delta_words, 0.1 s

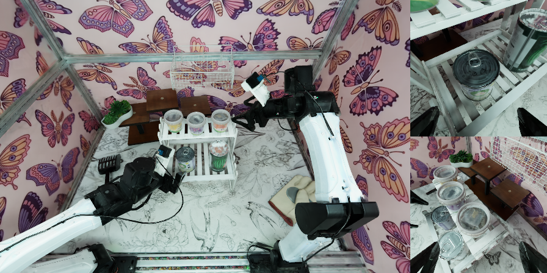R 118 412 450, -74 50 45, 51 0 86, 92. L -121 580 332, 45 52 72, 85 0 -53, 92. Camera 802, -1 77 64, 100 1 0

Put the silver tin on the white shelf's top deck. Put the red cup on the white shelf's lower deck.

R left 11 down 4 near 1 tipnear 1 ccw 1 tipleft 1 L right 3 up 9 away 4 tipaway 1 tipright 1
